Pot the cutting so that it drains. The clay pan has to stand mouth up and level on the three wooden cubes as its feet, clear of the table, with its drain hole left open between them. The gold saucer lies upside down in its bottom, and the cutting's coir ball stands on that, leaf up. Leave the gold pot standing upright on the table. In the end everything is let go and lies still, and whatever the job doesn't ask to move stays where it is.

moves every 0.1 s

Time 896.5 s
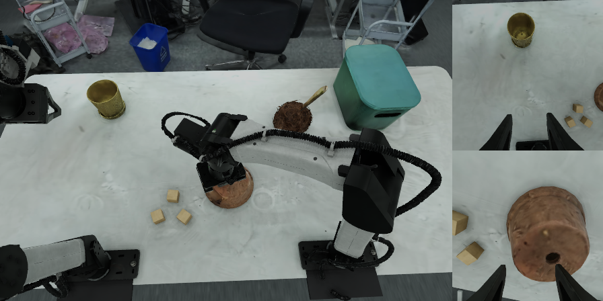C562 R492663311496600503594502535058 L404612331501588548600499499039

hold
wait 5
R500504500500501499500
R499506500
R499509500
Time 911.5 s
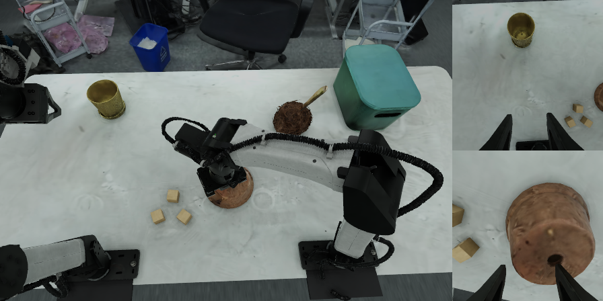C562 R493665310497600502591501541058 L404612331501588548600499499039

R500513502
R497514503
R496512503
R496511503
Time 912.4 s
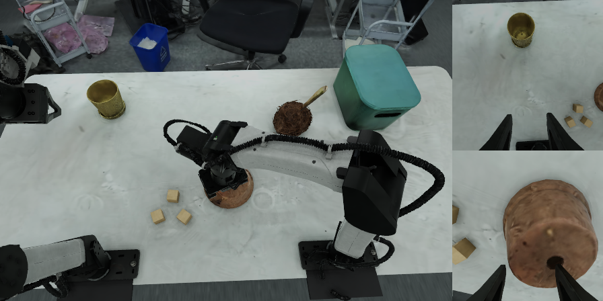C562 R493666309497600502591501541058 L404612331501588548600499499039

R498510502
R498510502
R498504502
R499497501
R499491501
R498485501
R499479501
R499474500
R499481501
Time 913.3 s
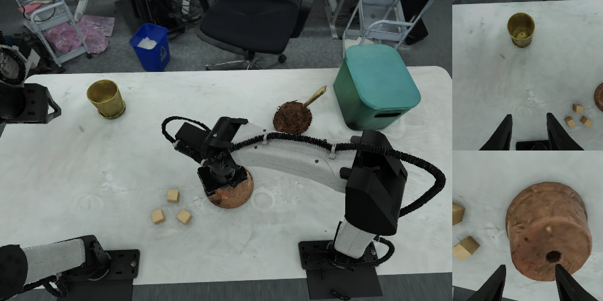C562 R493663310497600503591502541058 L404612331501588548600499499039

R500489501
R499496502
R499498502
R498501503
R497503504
R497503504
R497503503
R496503503
R496503503
R497503503
R497503503
R496503503
R496503503
R497503503
R497502503
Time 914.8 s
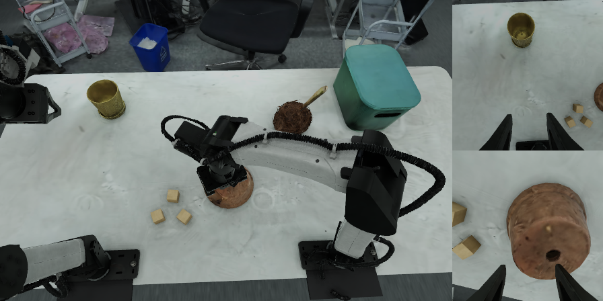C562 R493663310497600502591502541058 L404612331501588548600499499039

R497501502
R498500502
R498499502
hold
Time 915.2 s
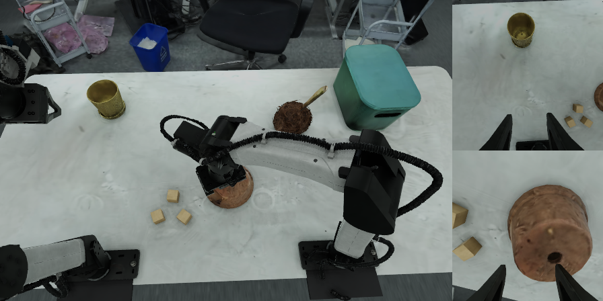C562 R492663310496600503591502541058 L404612331501588548600499499039

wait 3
R502502501
R502504502
R502505502
R503507502499501499500
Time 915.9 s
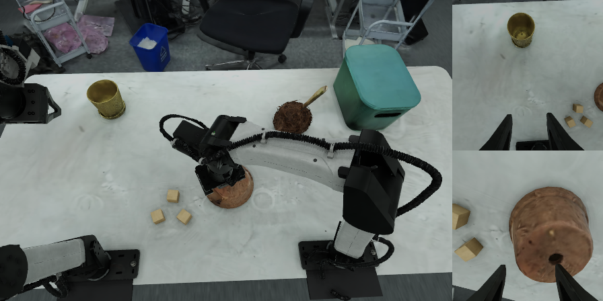C562 R491663310496600503591503542058 L404612331501588548600499499039

R504510502
R505513501
R505514501
R506516499
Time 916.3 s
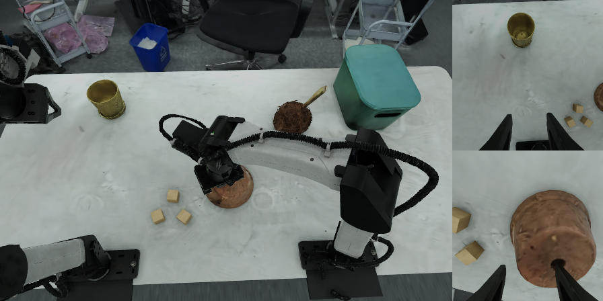C562 R490664311495600504591503541058 L404612331501588548600499499039

R508518499499500497500
R509519498498500497500
R508516498498500497500
R508512499499501497500
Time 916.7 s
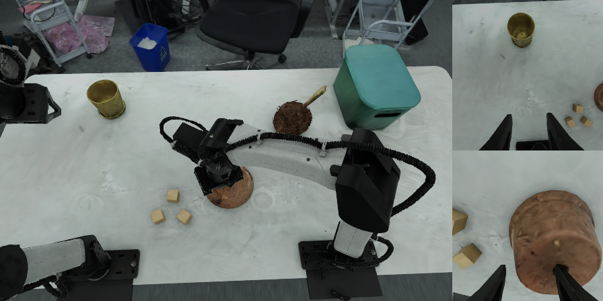C562 R490666311495600503591503542058 L404612331501588548600499499039

R508512498499501497500
R508512499
R508512498499501497500
R508512498499501497500
R508512499499501497500
R508512499499501497500
R508512498499501497500
R507506499499501497500
R506500499499501497500
R505494499499501497500
R503487500
R504482499
R507481497498501496500
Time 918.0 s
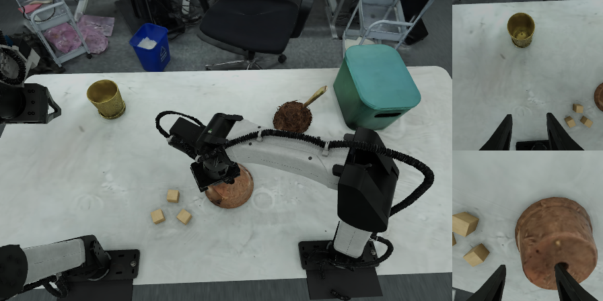C562 R488662313492600505591505542058 L404612331501588548600499499039

R512492494497501495500
R516501492497501495500
R519508491497501494500
R519509491497501495500
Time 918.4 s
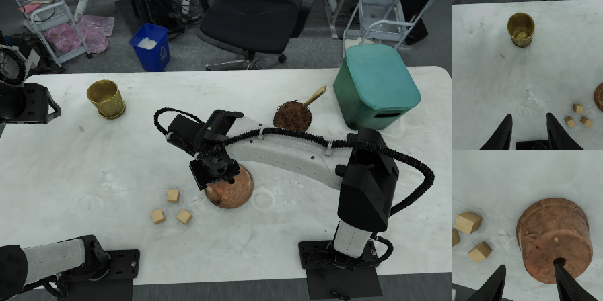C562 R488661312493600504591504542058 L404612331501588548600499499039

R520510491497501495500
R518509493498501496500
R515506494
R512502496
